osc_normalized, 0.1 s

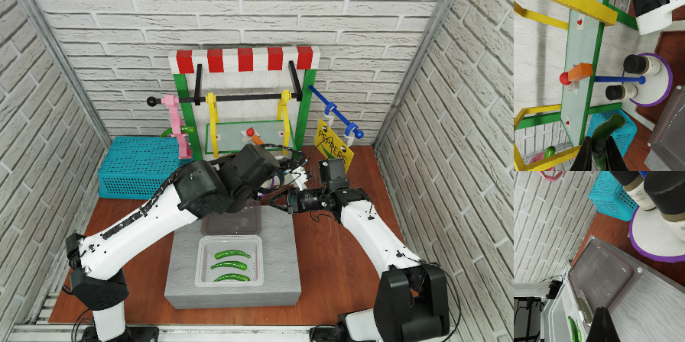R 307 -103 237, 18 90 -40, 49 -44 -75, 0. L 322 -25 377, 85 -7 -53, -53 -24 -82, 11. Camera -115 -57 903, 62 0 -78, 0 -100 1

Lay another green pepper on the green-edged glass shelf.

[0.000, 0.000, 0.000, 0.000, 0.000, 0.000, 1.00, 0.062, -0.007, 0.022, 0.049, -0.043, -0.024, 0.84]
